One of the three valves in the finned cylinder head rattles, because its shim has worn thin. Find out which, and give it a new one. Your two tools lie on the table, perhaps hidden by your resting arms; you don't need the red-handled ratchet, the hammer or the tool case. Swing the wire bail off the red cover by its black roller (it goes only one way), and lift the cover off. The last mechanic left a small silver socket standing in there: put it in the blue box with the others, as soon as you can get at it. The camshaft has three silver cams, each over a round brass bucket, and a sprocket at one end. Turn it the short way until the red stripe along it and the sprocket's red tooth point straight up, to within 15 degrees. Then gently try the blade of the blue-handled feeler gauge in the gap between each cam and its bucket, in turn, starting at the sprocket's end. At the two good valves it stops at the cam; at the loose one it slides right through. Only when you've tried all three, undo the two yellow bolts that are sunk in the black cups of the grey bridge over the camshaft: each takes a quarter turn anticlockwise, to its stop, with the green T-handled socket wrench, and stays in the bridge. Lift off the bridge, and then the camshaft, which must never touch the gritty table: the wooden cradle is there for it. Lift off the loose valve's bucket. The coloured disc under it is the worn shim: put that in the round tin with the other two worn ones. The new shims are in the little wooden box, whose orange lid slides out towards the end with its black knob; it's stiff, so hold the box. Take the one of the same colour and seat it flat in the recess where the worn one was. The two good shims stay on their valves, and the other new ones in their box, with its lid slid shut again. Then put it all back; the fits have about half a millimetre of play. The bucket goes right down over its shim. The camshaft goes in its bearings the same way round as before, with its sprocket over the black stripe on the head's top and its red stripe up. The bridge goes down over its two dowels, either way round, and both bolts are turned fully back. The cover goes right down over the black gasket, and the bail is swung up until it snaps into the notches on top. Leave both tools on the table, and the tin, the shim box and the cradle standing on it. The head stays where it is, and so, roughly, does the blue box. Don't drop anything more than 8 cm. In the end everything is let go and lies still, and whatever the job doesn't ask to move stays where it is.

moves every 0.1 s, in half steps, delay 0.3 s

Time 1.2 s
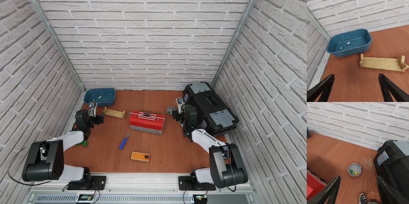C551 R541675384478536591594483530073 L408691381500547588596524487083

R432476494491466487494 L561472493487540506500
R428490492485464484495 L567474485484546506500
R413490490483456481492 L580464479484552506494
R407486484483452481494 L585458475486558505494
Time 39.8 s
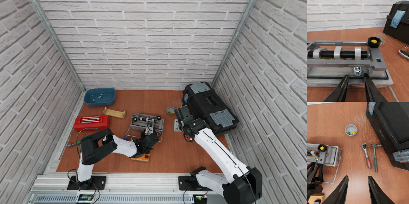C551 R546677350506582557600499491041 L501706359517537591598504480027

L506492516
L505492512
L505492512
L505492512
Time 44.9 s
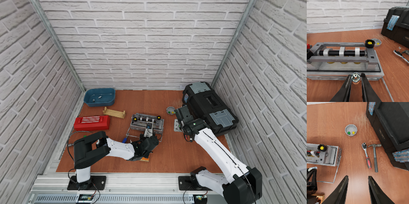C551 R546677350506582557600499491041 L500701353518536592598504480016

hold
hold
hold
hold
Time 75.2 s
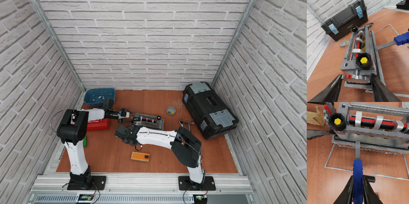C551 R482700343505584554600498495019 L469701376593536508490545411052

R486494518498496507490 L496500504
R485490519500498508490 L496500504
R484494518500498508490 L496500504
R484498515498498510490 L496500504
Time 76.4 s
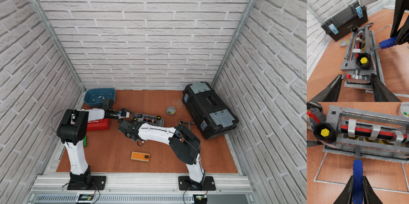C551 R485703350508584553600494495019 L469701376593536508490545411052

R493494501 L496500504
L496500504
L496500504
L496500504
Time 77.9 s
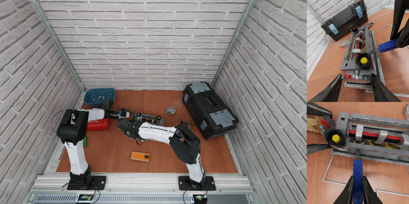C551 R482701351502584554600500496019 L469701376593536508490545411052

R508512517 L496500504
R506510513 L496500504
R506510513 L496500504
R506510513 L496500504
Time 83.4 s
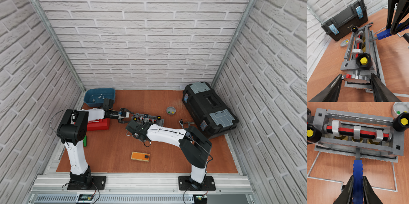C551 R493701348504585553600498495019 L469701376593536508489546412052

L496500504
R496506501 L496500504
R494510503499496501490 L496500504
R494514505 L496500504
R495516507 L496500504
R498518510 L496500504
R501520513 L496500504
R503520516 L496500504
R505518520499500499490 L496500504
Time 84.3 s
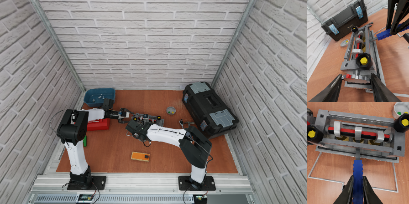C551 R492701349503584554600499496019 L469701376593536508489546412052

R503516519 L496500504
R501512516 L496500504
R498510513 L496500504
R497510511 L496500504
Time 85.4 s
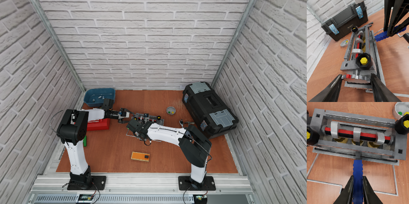C551 R493702350503585553600498496019 L469701376593536508489546412052

R498510510 L496500504
R498510510 L496500504
R495506491 L496500504
R494502473499502499490 L496500504
R488494465500498500490 L496500504
R482486462501496501490 L496500504
R510488464500498500490 L496500504
R538488471 L496500504
R555488477499506499490 L496500504
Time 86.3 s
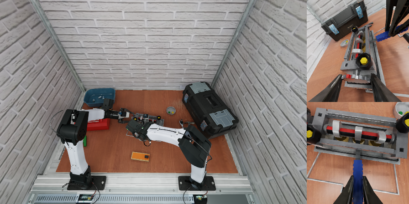C551 R491702348502585553600499497019 L469701376593536508489546412052

R554484479 L496500504
R545484484 L496500504
R543490482 L496500504
R538490482 L496500504
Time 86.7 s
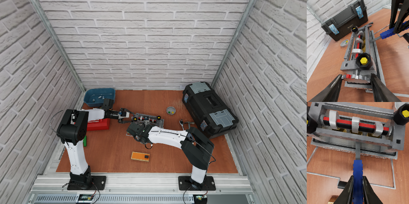C551 R496702346503585553600498497019 L469701376593536508489546412052

R526488484 L496500504
R516488488 L496500504
R509488492500496503490 L496500504
R510492496 L496500504
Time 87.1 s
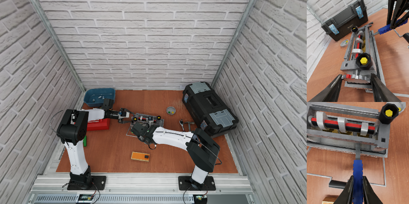C551 R501701345504585553600498495019 L469701376593536508489546412052

R509494498 L496500504
R510498496 L496500504
R512502495499498501490 L496500504
R512502492 L496500504
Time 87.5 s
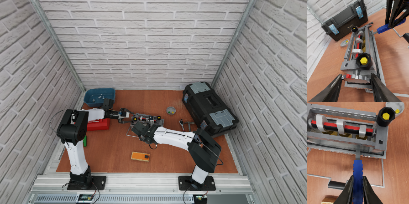C551 R501701346504585553600498496019 L469701376593536508489546412052

R509502489 L496500504
R506500486 L496500504
R506500486 L496500504
R506498486 L497500503
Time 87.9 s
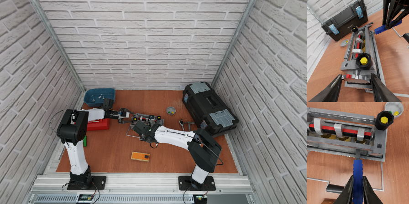C551 R502701347504584554600498496019 L469701376593536508489546412052

R506498486 L496500504
R505496488 L496500504
R502494490 L496500504
R500496492 L496500504
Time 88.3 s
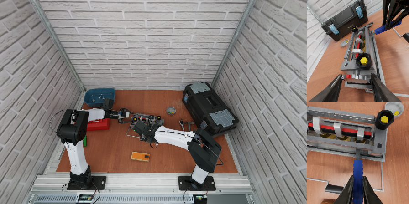C551 R502702347504584554600497496019 L469701376593536508489546412052

R502500493 L496500504
R503504494 L496500504
R503504497 L496500504
L496500504
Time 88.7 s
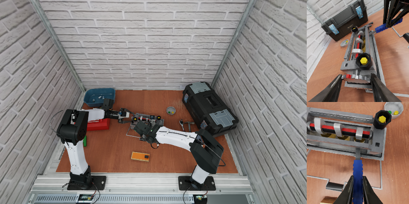C551 R502701346503584554600499496019 L469701376593536508489546412052

L496500504
L497500503
R500500508 L496500504
R499502514501502501490 L496500504
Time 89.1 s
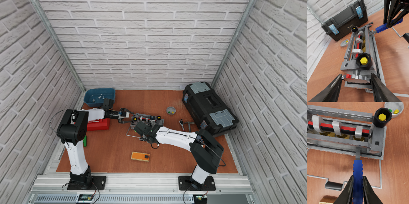C551 R503701346503585553600499496019 L469701376593536508489546412052

R497508511500500500490 L496500504
R497514508 L496500504
R494514505 L496500504
R497514511 L496500504
R498514515 L496500504
R500512521 L496500504
R500512521 L496500504
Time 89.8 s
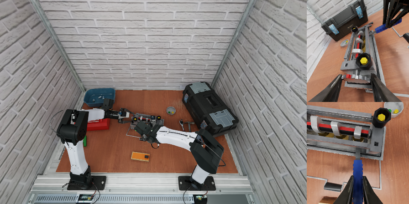C551 R503702346503585553600499496019 L469701376593536508489546412052

R498512518 L496500504
R495512515 L496500504
R492510512 L496500504
R492510512 L496500504
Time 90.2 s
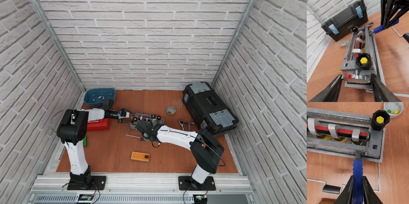C551 R504702348503585552600499496019 L469701376593536508489546412052

R492510512 L496500504
R492510512 L496500504
R495508510 L496500504
R497504506 L496500504
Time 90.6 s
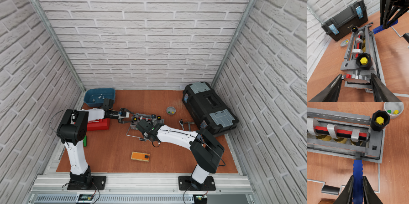C551 R504702348503585552600499497019 L469701376593536508489546412052

L496500504
L496500504
L496500504
L496500504
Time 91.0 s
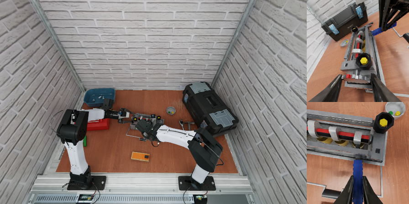C551 R503703350502585553600500497019 L469701376593536508489546412052

L497500503
R502502496 L496500504
R502502496 L496500504
R502502496 L496500504
R502502496 L497502503
R502502496 L496500504
R503500503 L496500504
R501500510 L496500504
R501500510 L496500504
R502500514 L496500504
R503500516 L496500504
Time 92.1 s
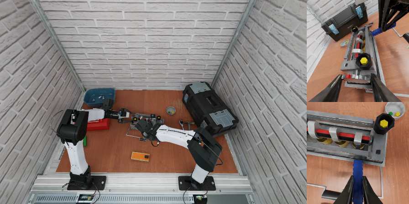C551 R503703350503585553600499497019 L469701376593536508489546412052

R502500514 L496500504
R501500510 L496500504
R498500504 L496500504
L496500504
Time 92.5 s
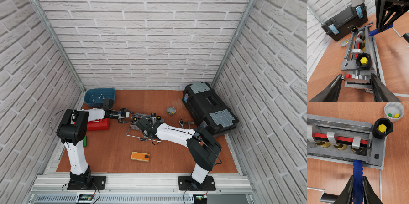C551 R504703352504585553600498496019 L469701376593536508489546412052

L496500504
L496500504
L496500504
L496500504
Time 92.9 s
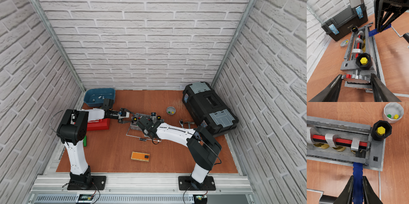C551 R504703353504585553600498496019 L469701376593536508489546412052

L496500504
L496500504
L496500504
L496502504
L496500504
L496500504
L496500504
L496500504
L496500504
L497500503
L496500504499498501517
L496500504499498501517
L503500500499500501510
L528502486499508501500
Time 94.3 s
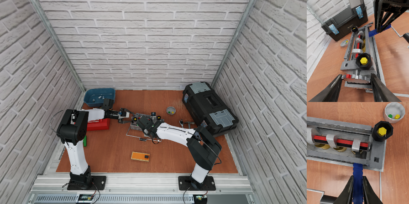C551 R504703353503585553600499497019 L468701377593536509490546412059

L532502482497510500500
L525502486499508499500
R499500484500502500490 L507502493
R497500467499504499490 L497502494
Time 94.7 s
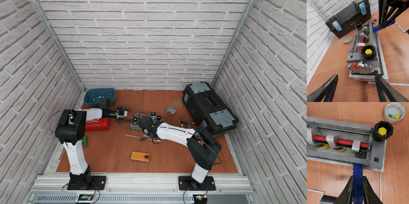C551 R504703353503585553600499497019 L466701378592537512492546412068

R500498452 L486498494
R500498441499504496490 L476494492
R503488441497502497490 L457484491
R500478443499500499490 L440474490
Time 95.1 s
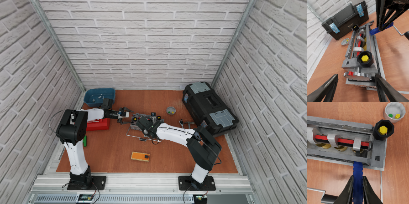C551 R502703351502585553600499496019 L468701377592538509490546412068

R500476438 L445462496504498499500
R499472433 L459456496508496500500
R501468432503506503490 L465442494514494506500
R505464434504508502490 L459434499521488511500
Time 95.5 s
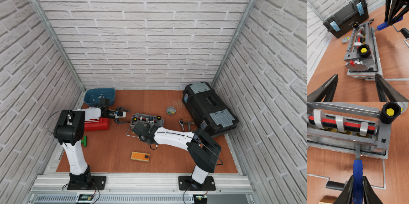C551 R500703343503585552600497499019 L460699377591539512491548413068

R511466452506510500490 L459448502516488512500
R515456481510510508490 L447458504516482515500
R512442508513508515490 L440472503513478521500
R517414522517508525490 L426486502510472526495
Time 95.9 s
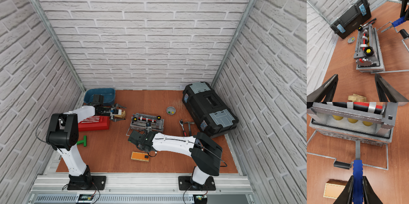C551 R497701333501587550600498501019 L456688378590540519492557418068

R523398525520508531490 L416494503507468529495
R523414522518508526490 L431510501502474523500
R520428522517506522490 L426522499497474524500
R517440522517502519490 L418524496497470527500
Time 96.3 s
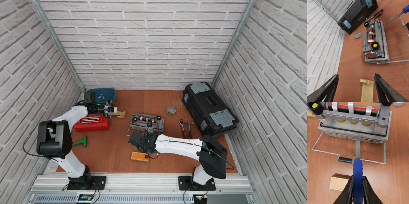C551 R498695331496585552600505499019 L447679379583545533495565424066

R517452522515502516490 L428520492497474524500
R524456535516502515490 L423514489499472525495
R527462551518500516490 L417514489499470528495
R524470548515500514490 L424520488497472524500
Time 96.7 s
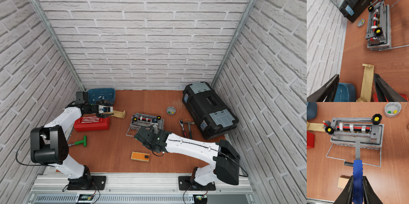C551 R501685334488581557599516497019 L436678380571553546497567426064

R530468554519496512490 L424520485496474522500
R531464561523494514490 L427520482493474522500
R542464570529494514490 L422520479495472524500
R527462554525494513490 L443522481493478517500
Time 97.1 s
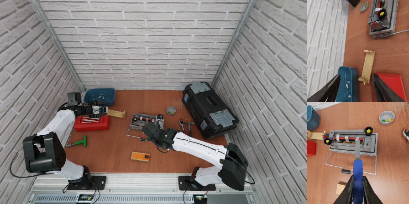C551 R507683341486578561598521496019 L424676378557560556499569428060

R523462552526492508490 L440524478492478518500
R527462557528492507490 L433526477490476519500
R543468563529494506490 L422528473490472522500
R544478558527494503490 L414528464487470525495
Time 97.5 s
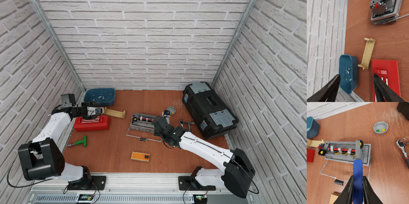C551 R514683350484572567597523498019 L414676376543565563500570428060

R531482550524492500490 L410530460486468526495
R518484541521492500490 L418532463486470523500
R518502538514492495490 L420538456483470523500
R521524538509494492490 L420544453480470523500
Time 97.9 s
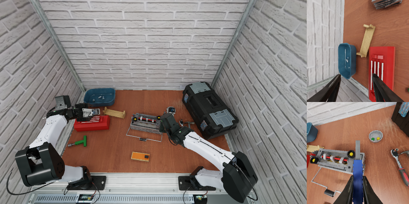C551 R524685358486568572598521500019 L402676372526570566502568427055

R524538535505496490490 L423542453481472520500
R525544528502496490490 L422544449479472522495
R524538527502496490490 L421546445476472521495
R520528525503496494490 L426544445478474520500
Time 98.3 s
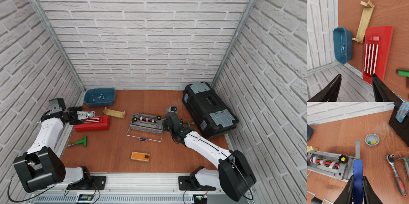C551 R528690362488568572599516501019 L392679367510576565505565424055

R520532522502496493490 L428546441475472520500
R522536518500496494490 L430546434474472518500
R519534518500496494490 L437544439474474516500
R521540514499496493490 L440552436471476513495
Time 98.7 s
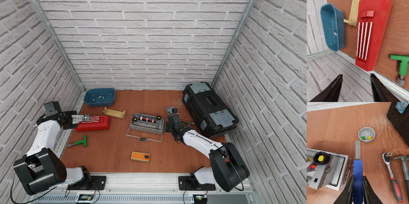C551 R534701364493573568600508501019 L380683359492582557510558419051

R521542514499496493490 L444560435467478511495
R518538511497496494490 L448576431461478508495
R511528509497498497490 L451588428456480505500
R502514509501498499490 L461588433457482501500
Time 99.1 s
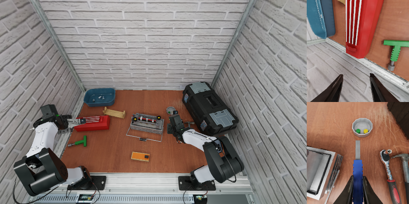C551 R538709364496577564600503502019 L372686352481585548515551415047

R500508508503498500490 L470588433459484499500
R501508507503500500490 L478582439462488497500
R503508506500500500490 L483578445463490495500
R503504506 L488562454471492494500
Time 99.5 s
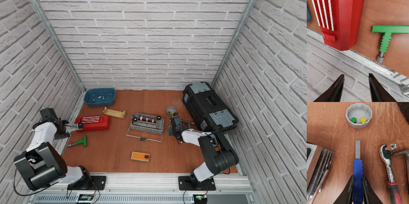C551 R541716364498580559600499503019 L365696343474592529522535409044

R503502506 L495556461475494493500
R501500507503500500490 L499552466478496493500
R500500506 L503554468479496492500
R500500506 L504552469479496492500
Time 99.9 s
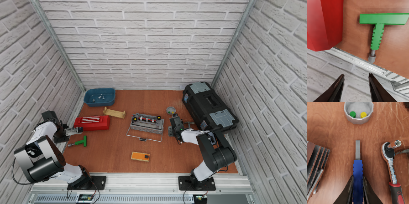C551 R541719363499582558600499504019 L362703339474595518526525407044

R500496508 L504542472483496493500
R500496506504502502490 L504540475485496492500
R500498506 L506540473485496492500
R500498506501502501490 L506544473483498491500
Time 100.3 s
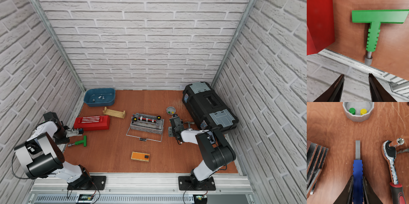C551 R541720363499582557600498504019 L362707338476596513526519405044

R501500504 L508544474483498491500
R500498506 L507538475485498492500
R500498506 L505532476486498494500
R500498506 L504528478488498495500
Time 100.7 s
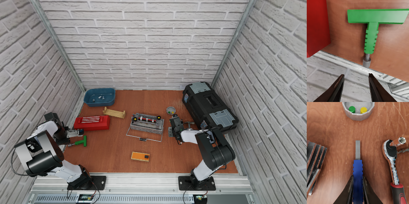C551 R541721363500583556600498504019 L363710337477597510527516405044

R501498504 L505526479490498495500
R501498504 L505526479490496495500
R501498504 L505526479490496495500
R500498503 L504522480490498495500
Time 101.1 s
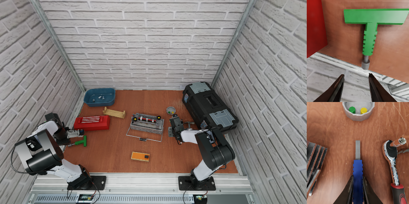C551 R541721363499582557600498504019 L363711337478597509527515405044

R500496503 L502514487493498498500
L500504494
L502502496
hold
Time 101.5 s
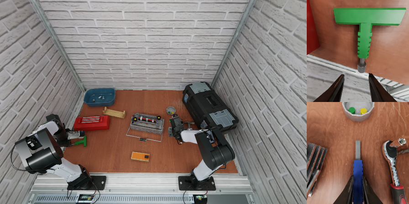C551 R541721363499582557600498504019 L363714335480598505528510405044

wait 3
L503510497496500496500
L504518496495500494500
L504522496493500493500
L501512499496500496500
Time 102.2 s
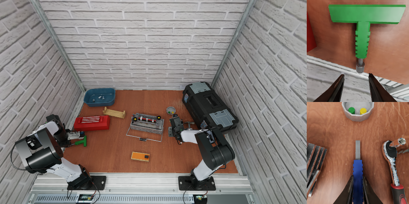C551 R541721363500582557600498503019 L363714334480598504528509404044

L500510500496500496500
L500510503496500496500
L499512501496500496500
L498510504496500496500
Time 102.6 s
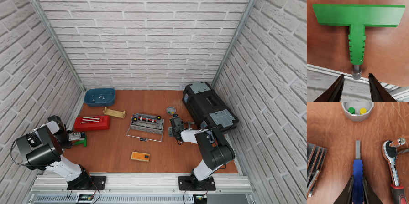C551 R541721363500582557600498503019 L364718333483599499528504404044

L495504507
L494498508
L492494510
L492494510
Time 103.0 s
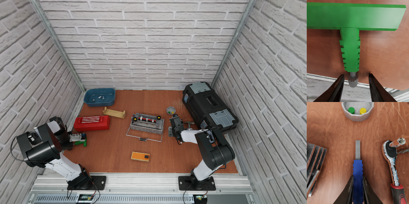C551 R541721363500582557600498503019 L365721332486599496528500404044

L494494511
L492494510
L494494508
L497494506
L498496504
